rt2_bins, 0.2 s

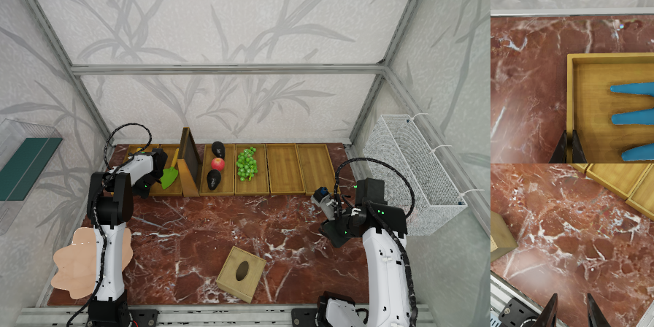R 203 -293 205, 37 27 -89, 57 -82 -1, 29. L 450 388 21, -1 68 -73, 100 1 0, 5. Camera -122 -61 886, 64 0 -77, -1 -100 0

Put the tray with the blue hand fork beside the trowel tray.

0 128 128 128 128 128 128 174 128 128 127 128 129 128 255
